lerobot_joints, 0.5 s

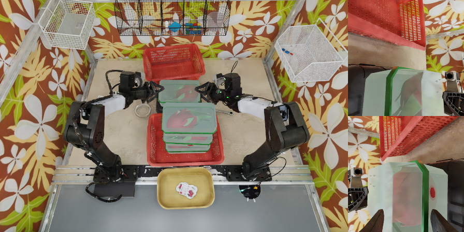R joints 16 91 46 12 -38 55, 371 -93 142, 47 77 -43, -2 -48 -88, 56. L joints -12 93 49 7 43 -49, 377 108 141, 42 -79 -44, 0 -49 87, 58. Camera -185 27 887, 49 1 -87, 0 -100 -1
{"right_j1.pos": 15.8, "right_j2.pos": 91.0, "right_j3.pos": 46.2, "right_j4.pos": 12.1, "right_j5.pos": -38.0, "right_j6.pos": 54.9, "right_grip.pos": 60, "left_j1.pos": -11.8, "left_j2.pos": 92.8, "left_j3.pos": 49.4, "left_j4.pos": 6.7, "left_j5.pos": 43.5, "left_j6.pos": -49.1, "left_grip.pos": 62}

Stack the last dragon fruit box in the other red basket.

{"right_j1.pos": 15.5, "right_j2.pos": 90.5, "right_j3.pos": 46.4, "right_j4.pos": 10.3, "right_j5.pos": -40.0, "right_j6.pos": 54.1, "right_grip.pos": 56, "left_j1.pos": -11.7, "left_j2.pos": 92.2, "left_j3.pos": 49.9, "left_j4.pos": 4.6, "left_j5.pos": 45.4, "left_j6.pos": -48.6, "left_grip.pos": 57}
